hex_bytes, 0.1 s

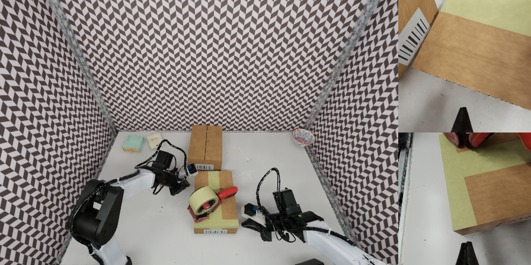R 164 775 259, -78 62 13, 22 8 97, 0. L -64 789 437, 61 77 21, 32 1 -95, 0. Camera 856, -1 72 70, 100 1 0

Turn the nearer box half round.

7F47D580F8167E97F9FFF800800800800800800FE6
